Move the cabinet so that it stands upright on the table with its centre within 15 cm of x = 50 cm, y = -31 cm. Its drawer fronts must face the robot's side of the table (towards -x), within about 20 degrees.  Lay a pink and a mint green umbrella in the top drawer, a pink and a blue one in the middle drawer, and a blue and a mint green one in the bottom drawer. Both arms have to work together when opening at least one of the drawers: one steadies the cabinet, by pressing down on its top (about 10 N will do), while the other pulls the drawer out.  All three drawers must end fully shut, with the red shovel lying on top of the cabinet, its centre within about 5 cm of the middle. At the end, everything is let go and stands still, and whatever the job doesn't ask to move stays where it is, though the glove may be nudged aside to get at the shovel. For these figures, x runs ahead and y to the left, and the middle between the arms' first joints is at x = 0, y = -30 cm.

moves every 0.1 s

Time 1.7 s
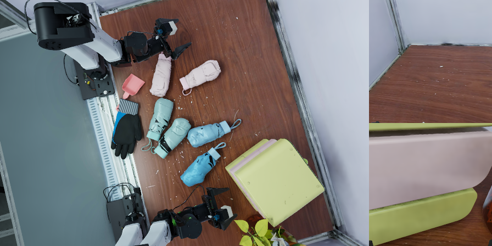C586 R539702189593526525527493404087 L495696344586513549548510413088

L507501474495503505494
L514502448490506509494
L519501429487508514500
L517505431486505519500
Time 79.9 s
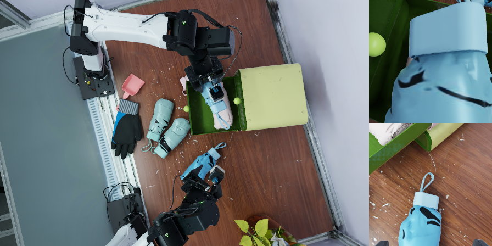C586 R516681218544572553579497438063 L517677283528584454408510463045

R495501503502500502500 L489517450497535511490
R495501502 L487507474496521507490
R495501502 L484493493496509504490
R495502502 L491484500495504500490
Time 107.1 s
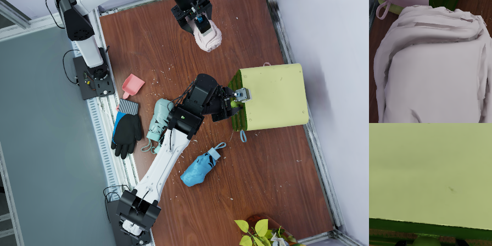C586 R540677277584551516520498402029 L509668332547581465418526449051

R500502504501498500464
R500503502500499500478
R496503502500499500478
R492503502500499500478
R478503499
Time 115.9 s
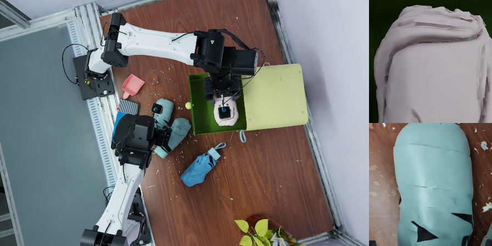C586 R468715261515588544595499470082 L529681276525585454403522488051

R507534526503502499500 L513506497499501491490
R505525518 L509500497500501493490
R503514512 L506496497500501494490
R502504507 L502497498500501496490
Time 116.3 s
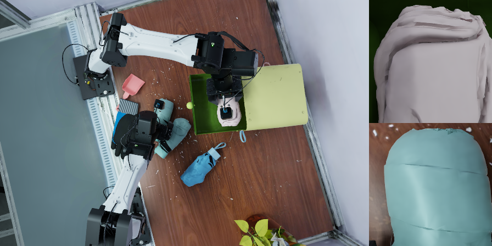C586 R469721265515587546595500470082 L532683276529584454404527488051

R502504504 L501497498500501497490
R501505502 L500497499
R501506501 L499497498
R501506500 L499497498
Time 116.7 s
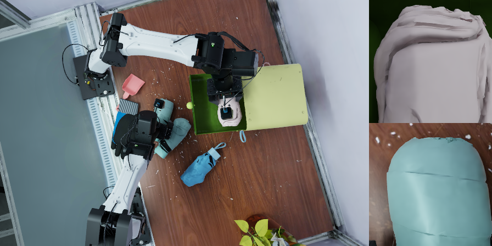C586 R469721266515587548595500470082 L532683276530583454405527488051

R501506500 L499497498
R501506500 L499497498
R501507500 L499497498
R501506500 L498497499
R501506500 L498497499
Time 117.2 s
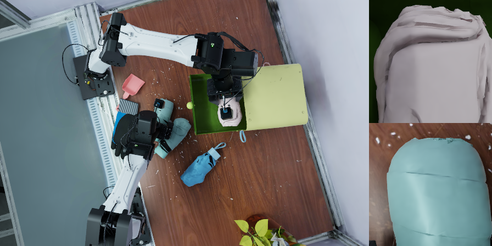C586 R469721266515587548595500470082 L532683276530583453405528488051

R501506500 L498496499
R501506500 L498497499
R501506500 L498496499
R501505500 L498496499
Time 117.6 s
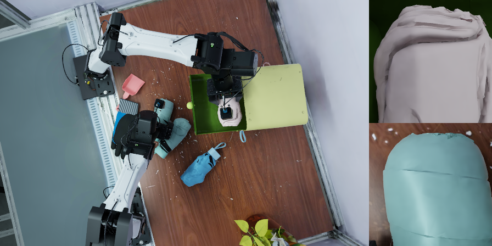C586 R469722266515587547595500469082 L532683276531583453405528488051

R501502501 L498497499
L498496499
L498496499
L498496499
L498497499
L498496499
R500499502 L498497499
R500499501 L498497499
L498497499
L498497499
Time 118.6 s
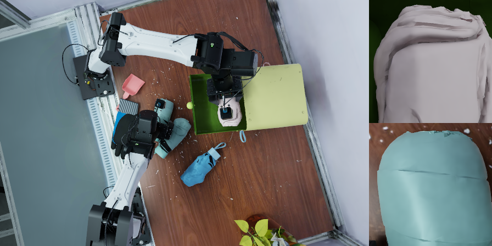C586 R470723266516587546595499468082 L532683276531583453405529488051

R500499501500500500460 L498497499501501499514
R500499501500500500460 L498497499501500499513
R500499501500500500460 L499497499500500500511
R499499501501499501460
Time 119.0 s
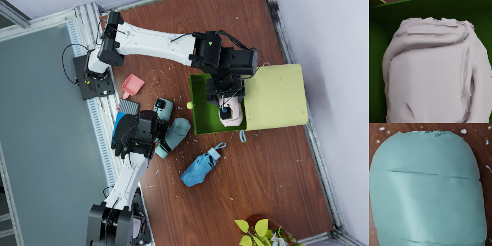C586 R470723266517587546595498468048 L532681276533582453406531488063

R498499501501499501460 L498504499
R498499501501499501460 L498505499
R497499501501499501460 L498505499
R498499501 L496499499
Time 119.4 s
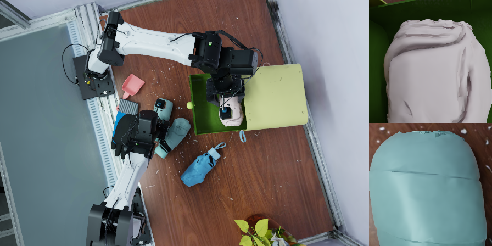C586 R470723266517587546595498468048 L532681276533582453406531488063

R498499501 L493493499
R498499501 L489480498
R498499501 L484469498
R497490497 L477454497498501504500
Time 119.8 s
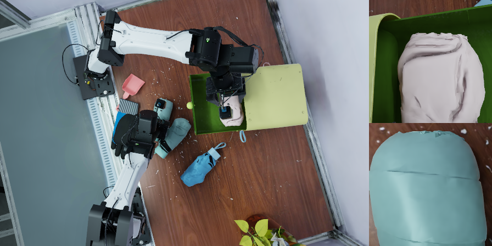C586 R470723266517587546595498468048 L531673275534581453406533489063

R495480493 L470447497496501507500
R493463486 L467461515492496512500
R491447479 L466487532489490518500
R495430484500497500490 L465522557484481526500
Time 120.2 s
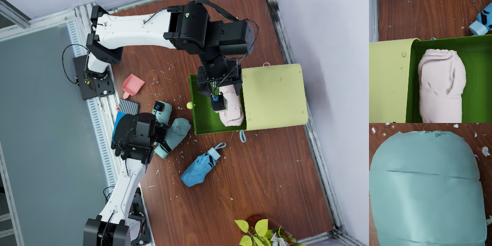C586 R469715261517588544595499467048 L524657280536578448407531483063

R498423490497494499490 L469526575480472525500
R507419503493487498490 L471521578478468517500
R513419506490482497490 L477515572479467509500
R518422504490478497490 L478526562483470505500
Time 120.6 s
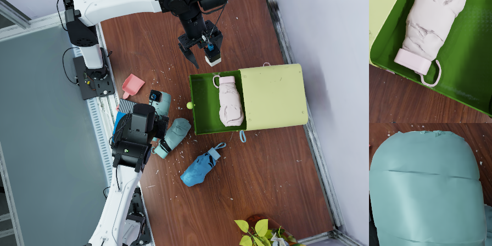C586 R473686268516587547597496476048 L512665308539576448415508448063

R519432501489475498490 L479538558487472503500
R520440496491473497490 L478549554489474502500
R521441496494472496490 L478551555491474500500
R530444496499475493490 L490533538494482498500
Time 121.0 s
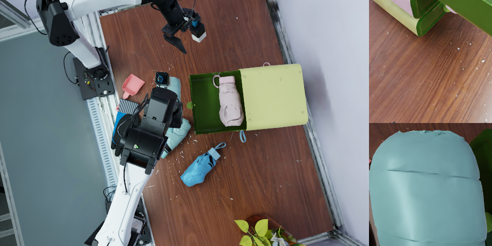C586 R485663273512587548599489495048 L500681326550574454434499425063

R538447498502478492490 L502513519496490497500
R550465499504484492490 L510499504498497497500
R558480502505488493490 L506499498497499499500
R557513504501490497490 L503501497496499501500
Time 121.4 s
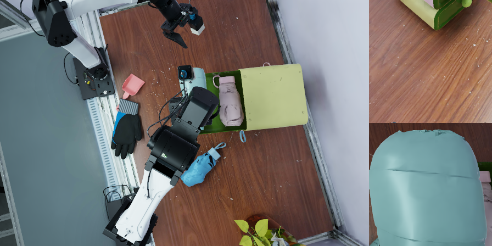C586 R505651275516582555598479503048 L501682330556572458438503422063

R553534510498490500490 L501502496496499502500
R529530509498490502490 L501502496496499502500
R508514508501491501490 L500503496496500502500
R493494503503492500490 L500503496496500502500
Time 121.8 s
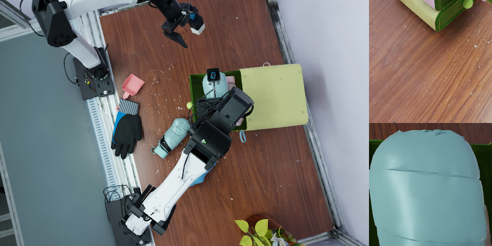C586 R520664276514586550598481506048 L502682330556571458438503422063

R487482503506493499490 L500503496496500503500
R488478503506494499490 L500504496496500503500
R489479503506495499490 L500504496496500503500
R489478503506495499490 L500503496496500503500
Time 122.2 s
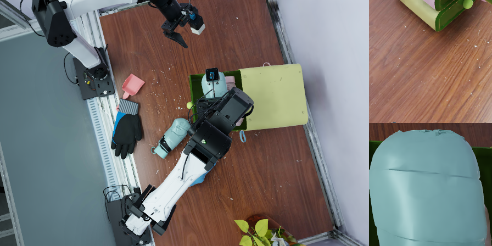C586 R519664276512585551598481508048 L502682330556571458438503422063

R489482502505495499490 L500503496496500503500
R489483502505495499490 L500503496496500503500
R489484502505496500490 L500503496496500503500
R489484502505496500490 L500504496496500503500
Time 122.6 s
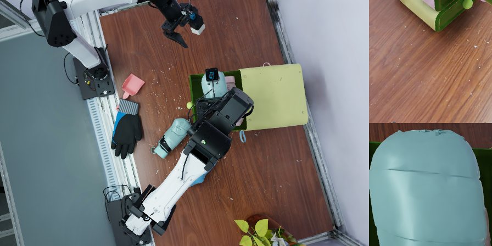C586 R519664276512585551598481509048 L502682330556571458438503422063

R489484502505496500490 L500504496496500503500
R489484502505496500490 L500504497496500502500
R489484502505496499490 L500504498497499502500
R490484502505496499490 L500504498497499503500
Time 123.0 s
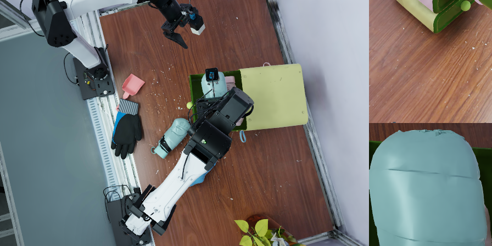C586 R519664276512585551598481509048 L502682329556571457438502422063

R490483502505496499490 L500504499497499503500
R490478502506496498490 L500505499498500502500
R490478502506496498490 L500504499498500502500
R490478502506496498490 L500504499498500502500
R490478502506496499490 L500505499498500502500
R490478502506496499490 L500504499498500502500
R491478502506496498490 L500504499498500502500
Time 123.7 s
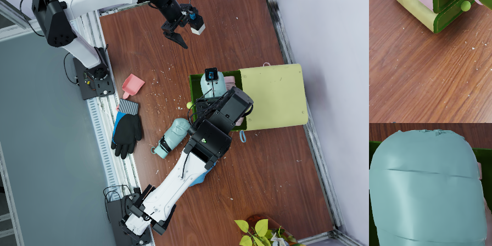C586 R518664276511585551598482509048 L502682329556571457438501421063

R491480501505497499490 L500504499498500502500
R492482500505497499490 L500504499498500502500
R492482500505497499490 L500504499498500502500
R492482500504497499490 L500504499498500502500
R492483500504497499490 L500504499
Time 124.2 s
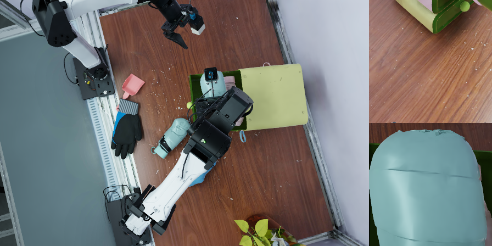C586 R518664277511585552598481510048 L502682329556571456438501422063

R492483500504497499490 L500504500
R492486500503497499490 L500503500
R492487500503497499490 L500503500
R492487500503497499490 L500503500
R493487499503497499490 L500503500
R493487499503498499490 L500502500
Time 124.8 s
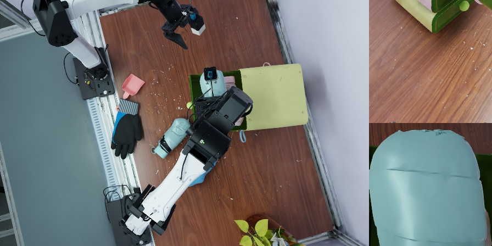C586 R518663277511585552598481510048 L502682329555571456438500422063

R494487499503498500490
R493487499503498500490
R493487499503498499490
R494488499503498500490
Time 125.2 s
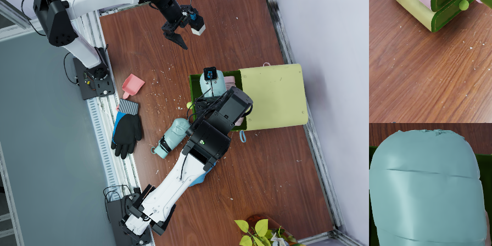C586 R518663277512584552598480510048 L502683329555571456438499422063

R494488499503498500490
R494503499501498505490
R494517499498498511490
R494530498497498515490
R494539499495498518490
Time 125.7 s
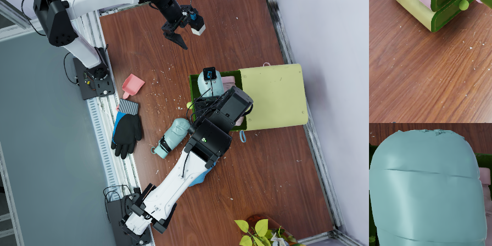C586 R516666277505586551598487512048 L502683329555571456438499422063

R496543498495499517490
R497541500497499515490
R495537500498499513490
R496529503501499511490
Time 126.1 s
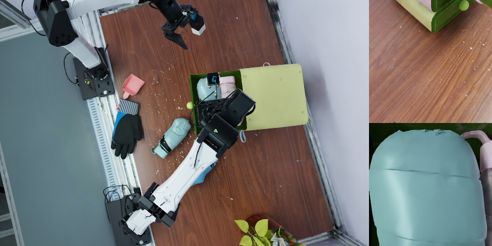C586 R516680276493589545599501513048 L502683329555571456438499422063

R498514504504500507490
R499505503504500505490
R498502501502500503490
R496500500501500503490
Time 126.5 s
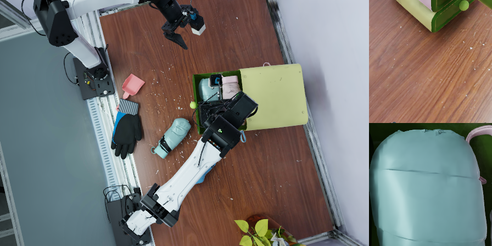C586 R517682276492588547599503512048 L502683329555571456438499422063

R495500500501500503490
R496500500501500503490
R496500500501500503490
R496500500501500503490
R495500499501500503490
R495500500501500503490
R496499499
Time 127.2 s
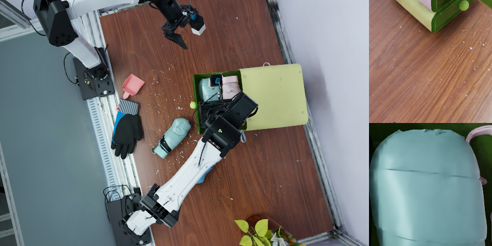C586 R517683276491587548599504512048 L502683329555571456438499422063

R496499499
R496499499
R496499499
R496499499
R496499499
R496499499
R496499499
R496499499
R496499499
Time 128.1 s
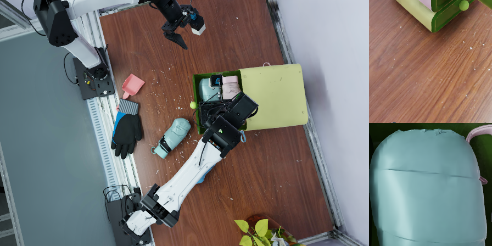C586 R517683276491587548599504511048 L502683329555571456438499421063

R496499499
R496499499
R496499499
R496499499
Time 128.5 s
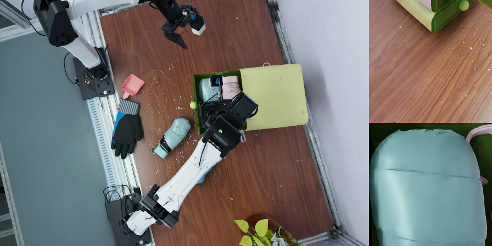C586 R517683276491587548599505511048 L502683329555571456438499422063

R496498499
R496499499500499501514
R496499499500499501513
R496499499500499501512
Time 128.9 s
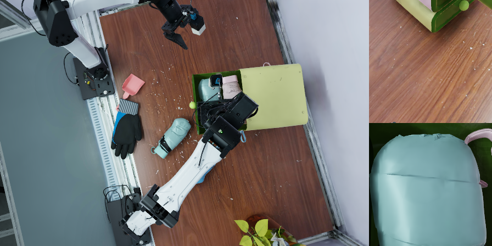C586 R517683277490587549599505512060 L502683329555571456438499422063

R497499498
R497499498
R497499498
R498493498
R498488498499500498500
R497476498499500495500
